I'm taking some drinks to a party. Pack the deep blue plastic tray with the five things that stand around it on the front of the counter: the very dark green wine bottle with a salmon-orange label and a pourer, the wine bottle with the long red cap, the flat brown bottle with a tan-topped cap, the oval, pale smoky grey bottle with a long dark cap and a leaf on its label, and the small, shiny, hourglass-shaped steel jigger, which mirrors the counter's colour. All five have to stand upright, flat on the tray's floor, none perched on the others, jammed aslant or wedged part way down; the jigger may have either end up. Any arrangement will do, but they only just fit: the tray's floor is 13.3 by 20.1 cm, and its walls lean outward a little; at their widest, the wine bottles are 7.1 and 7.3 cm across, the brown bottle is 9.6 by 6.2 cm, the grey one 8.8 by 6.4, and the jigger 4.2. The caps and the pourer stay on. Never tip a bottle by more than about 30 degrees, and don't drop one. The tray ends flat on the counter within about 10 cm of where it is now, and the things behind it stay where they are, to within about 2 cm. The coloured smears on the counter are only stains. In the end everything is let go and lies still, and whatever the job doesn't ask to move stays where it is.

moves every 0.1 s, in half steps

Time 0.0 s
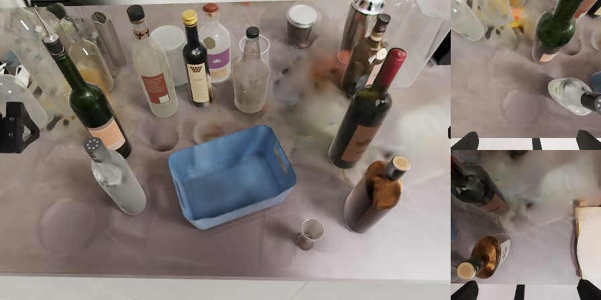C559 R589602317499589546600502498092 L412603323502588547600499497092

R490506497500498500500 L503498506507500500500
R483512493500496500500 L507496511512500500500
R462528478501490498494 L516490523532500500489
R442532464505486499494 L525476533551500500489
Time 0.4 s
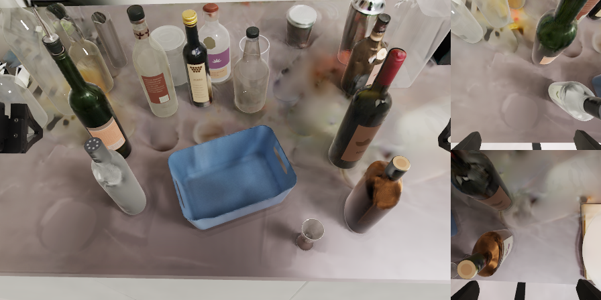C559 R585607315496591542600503502089 L413606324502587550600500497084

R416540442508480498491 L535458543573500498485
R402542429511478497494 L536438558587498498491
R388554426510474499492 L537432568592498498488
R384560430510474499494 L534426573594496497492
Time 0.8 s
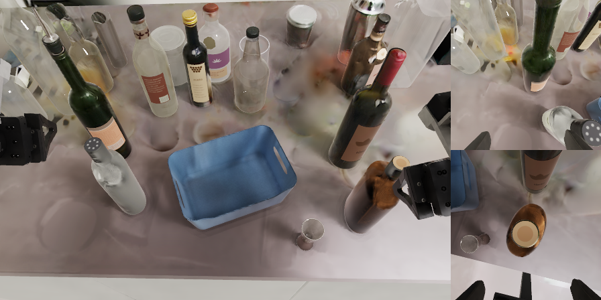C559 R566617302488590542597502524078 L420606329504566575600501494068

R383570450511476502493 L529422577593496496492
R381576470512480503500 L526418578591494495500
R393576500513486505500 L519416578582494495500
R402572521515490506500 L517418575573494494500
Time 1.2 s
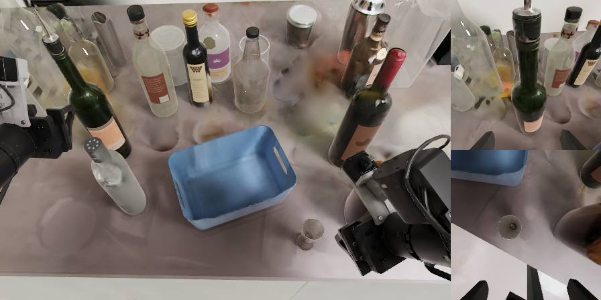C559 R545632292480591537588501547074 L425605339504540592600502494062

R426560540516498509500 L509420561559494495500
R439554545516500509500 L504434549544496496500
R459536539516504509500 L501446531531496495500
R472520532516504509500 L500456516524498495500
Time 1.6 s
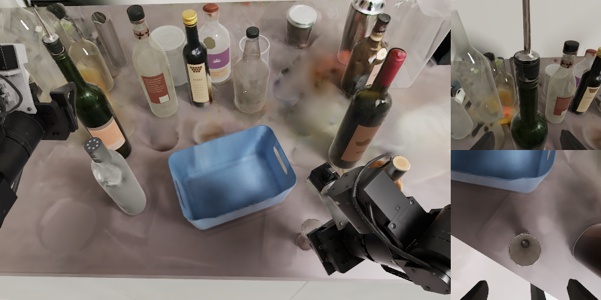C559 R538643295478590538587501549074 L425600345503525597600502496062

R483504525512506507500 L500464507516498496500
R491498520509506505500 L501474505514500496500
R495496516508506502500 L501478503511500497500
R498498511506504501500 L501480503509500496500
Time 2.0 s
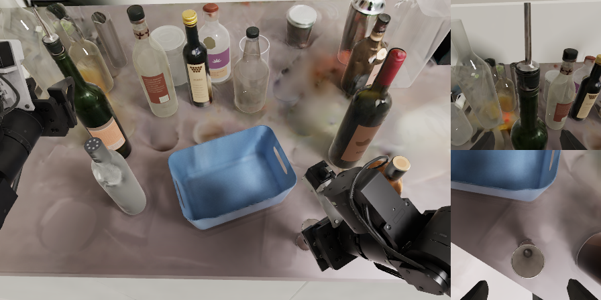C559 R536643297475588541587502549074 L425598346503521598600502496062

R501498510504504500500 L502484501508500498500
R502500508504504500500 L502488501
R501500505 L500492500
R502500504 L501496498
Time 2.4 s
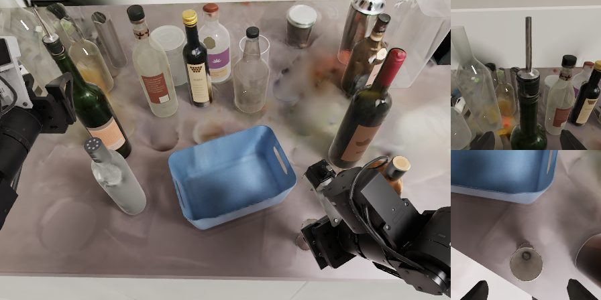C559 R536643298476587543588501548074 L425596346503518598600501496062

hold
hold
hold
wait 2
R497506501
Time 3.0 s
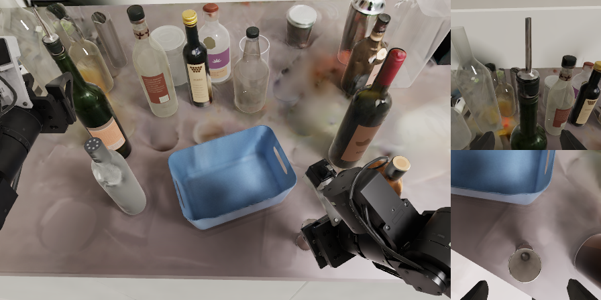C559 R536643298476587543588500547074 L425596346503518598600501496062

R496514502
R493538508
R490556513
R489564515
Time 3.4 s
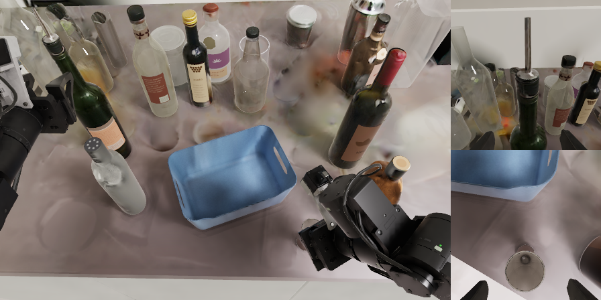C559 R536650298477588542588500547074 L425596346503518598600501496062

R489560519
R487540518
R487524518
R489510515503498502492
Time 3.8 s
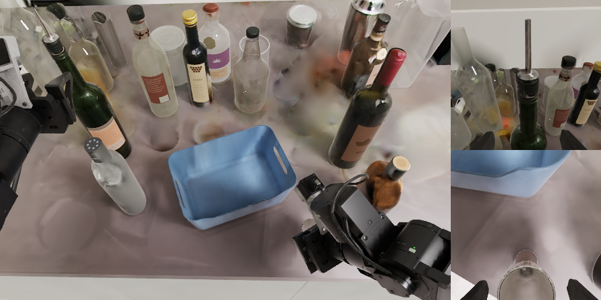C559 R535657299477587543588500547072 L425596346503518598600501496062

R494504510502498501492
R496502507500500500484
R500502504500500500488
R501504503500498500470
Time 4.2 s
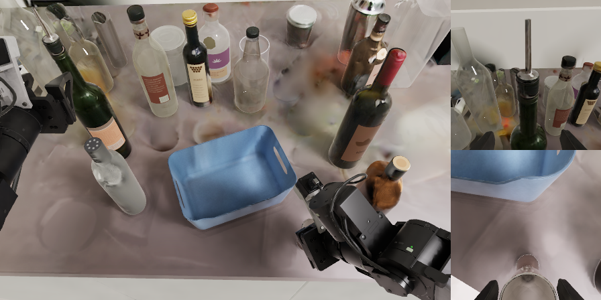C559 R534657300476587544588501547049 L425596346503518598600501496062

R501504503498498499475
R502504501498498499487
R502504501498498499489
R501504498498498499489
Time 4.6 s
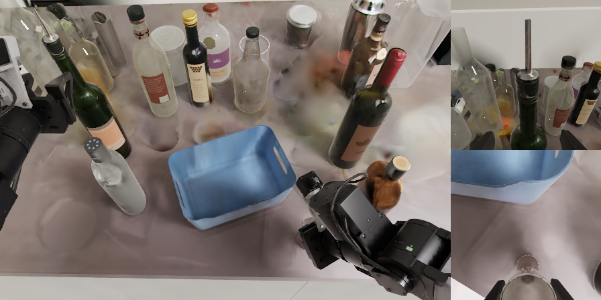C559 R534657301476586544588501547042 L425596346503518598600501496062

R501504498498498499489
R502494497
R502484497
R500454496
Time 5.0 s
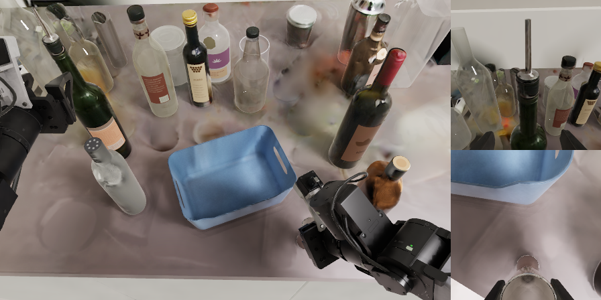C559 R534657301476587544588501547042 L425596346503518598600501496062

R499424495
R482380499500492500490
R468352500502488501490
R445350503500480500490
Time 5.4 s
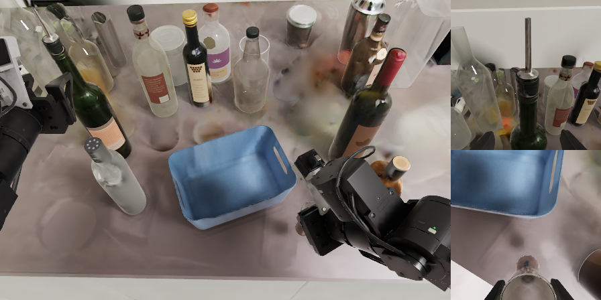C559 R530639304474585545587501549042 L425596346503518598600501496062

R426368503496474495490
R407402517492468493490
R392422530492464493490
R382446544494464494490
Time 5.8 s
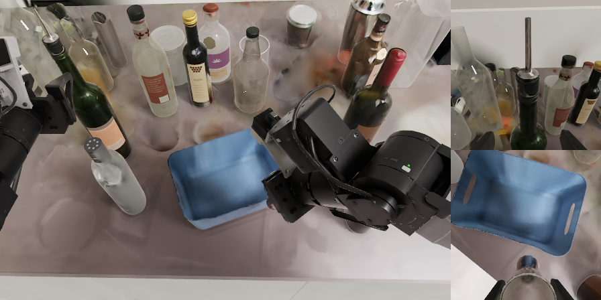C559 R514624311470586541580499560042 L425596346503518598600501496062

R372458553497462498490
R370474561497464501490
R368484567497464501490
R380494562497468501490
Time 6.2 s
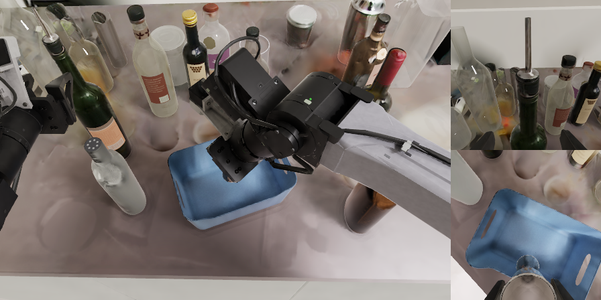C559 R493623325466587535570499572042 L425596346503518598600501496062

R392500555499472502490
R416504537497478501490
R431502527496482502490
R452498511496488502490
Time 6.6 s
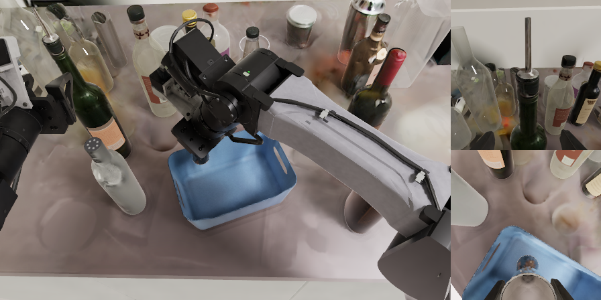C559 R479626335463587532563498577042 L425596346503518598600501496062

R465496500496490502490
R481492489497494501490
R485488486496494502490
R488488484496494502490
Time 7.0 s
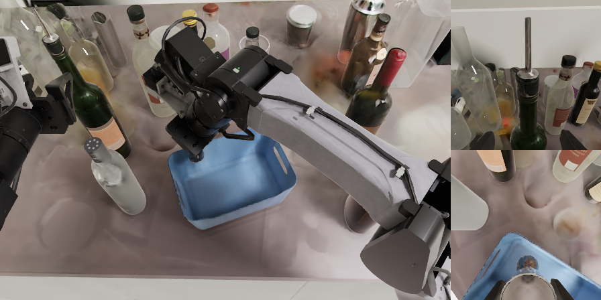C559 R478627337463587531562498578042 L425596346503518598600501496062

R487488486498494503490
R487490486
R487490486
R489490487
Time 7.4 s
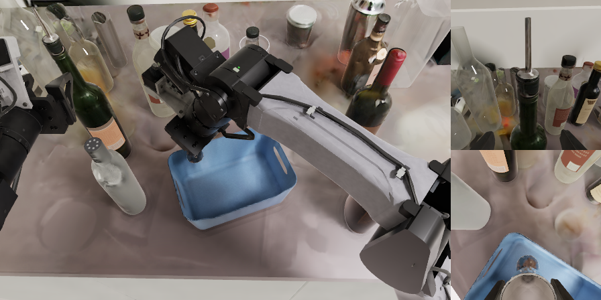C559 R477626336462587531561499579042 L425596346503518598600501496062

R490492489
R494498494
hold
hold
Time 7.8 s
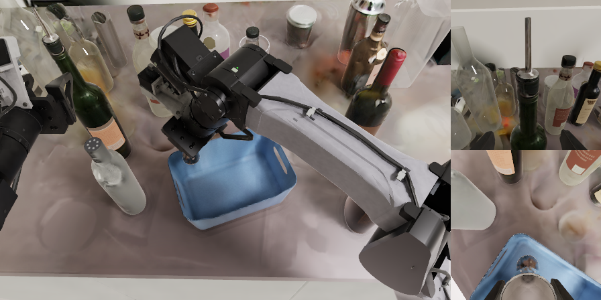C559 R476625335460587529560500580042 L425596346503518598600501496062

hold
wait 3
R493506508502502504490 L500502512
R484514512506502506490 L500506521
R481542512507502508490 L501512549
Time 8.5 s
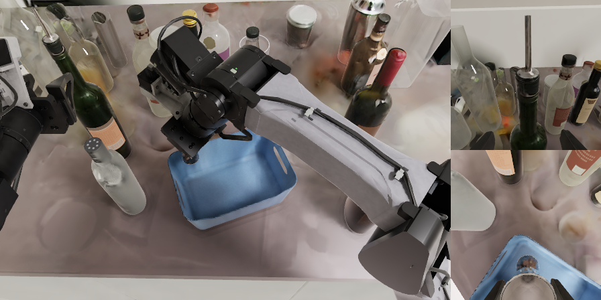C559 R475627335460587530560500580042 L425597347503519598600501496062

R481572510505502507490 L502518575
R484584507505502507490 L502512587
R481560510511502513490 L502492584510500499500
R478540515515502518490 L500462567517500498500
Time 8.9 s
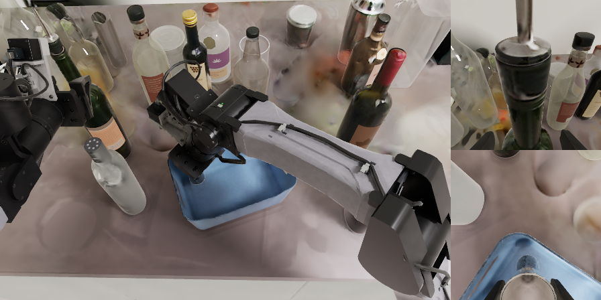C559 R475648334465590525560501580042 L426609358503528596600501496062

R478532515515502518490 L501446554522500499500
R481518512513502517490 L499446537522500499488
R484510512513502514490 L498452527517500498488
R489500507511502513490 L497456521514498499482
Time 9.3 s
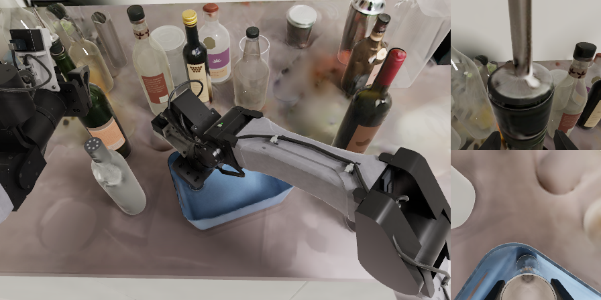C559 R474656335462588528560501580042 L426607361503524597600501496048

R493498505508502510490 L496458519513498498488
R497494501507502508514 L496462519513498498460
R501494498504502505510 L497464517513500498461
R503494495502502504507 L498468515512500500473
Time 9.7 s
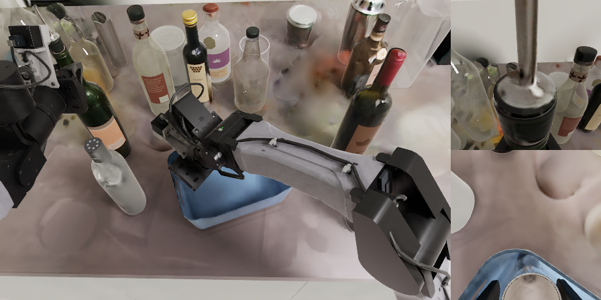C559 R473657336461587529560500580052 L426606362503523597600501497028

R501488498504502505500 L500468512512500500473
R501476498504502505500 L500468507512500500473
R502464497504502505500 L500468504512500500490
R500434496 L500450504514500499490
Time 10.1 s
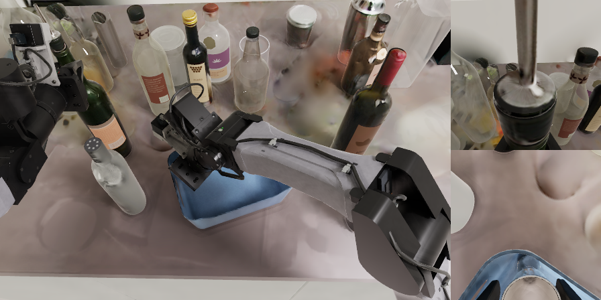C559 R473657336461587529560500580052 L426606363503523597600501497028

R500404496 L500432504519500499490
R503382490504504505500 L501400505524502498490
R509376484506506506500 L502368504529502498490
R538400455504520505507 L509336501529504498490
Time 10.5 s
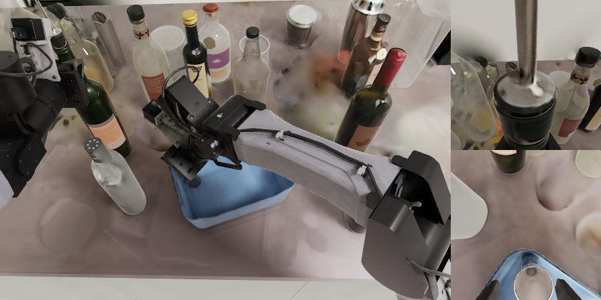C559 R472645335458586530560501580053 L426605364503527596600501497028

R557420434503532506507 L515304497533506499490
R593442413507554508507 L537272492537514496490
R615456410510570511500 L555256486540520495490
R640462422518590513500 L587266474537530496490
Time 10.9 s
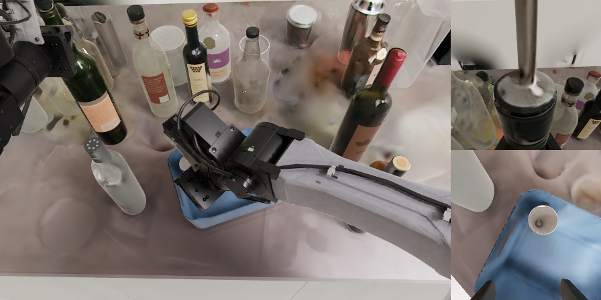C559 R485639318465586538574501568060 L430586366506526596600501494028

R656458438525602517500 L611288465533540496490
R671454456531612518500 L629322450525548496490
R686452467534618517500 L636350441521550496490
R699452477533620510500 L641376429518552497490
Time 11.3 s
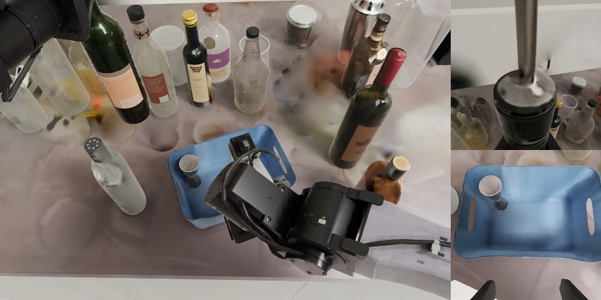C559 R507632307481578559596502528060 L449569363527524593596500473028

R712458478533620503500 L640388422519552495490
R717460481532614493500 L637398416522550494490
R720460480531608486500 L633400411526548492490
R705458485529596482500 L620404413527542490490
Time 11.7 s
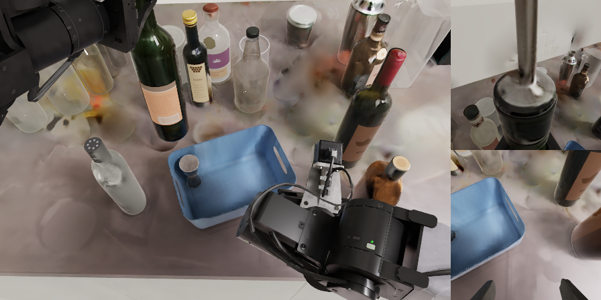C559 R531627303513571569597505478060 L473568353548530582586499450028

R690454488528586479500 L608408417528536488490
R662452497525568480500 L590410430527528486490
R640450503524556482500 L573412438528522484490
R605456506521538484500 L554414451529514482490
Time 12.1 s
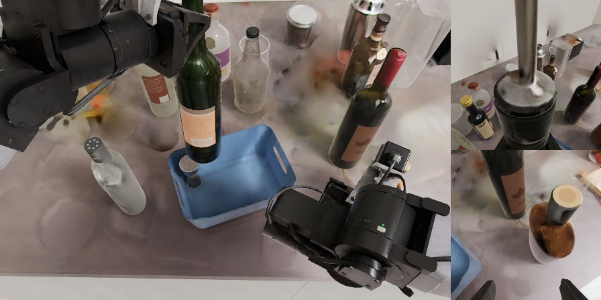C559 R550625303538566565585503447060 L490570343561533572576498436028

R583462509518524485500 L541416461527510481490
R560468505514512485500 L523418472527504481490
R546472501512508484500 L513420482527500481490
R538476499509504484500 L503420490527498481490
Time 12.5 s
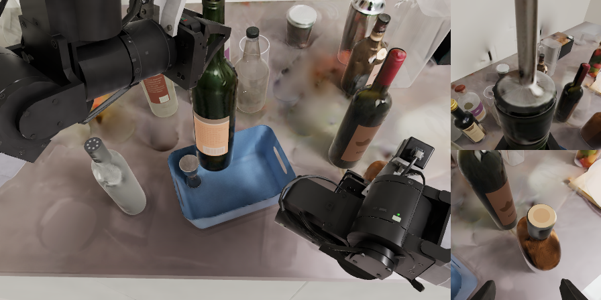C559 R554623304542564564581505442060 L495570339564533569574499432028

R536478498507504483500 L499420495525496480490
R536480498507504483500 L496420495525498480490
R536480498507504483500 L497418494525498480490
R532482498506504485500 L498418492525500480490
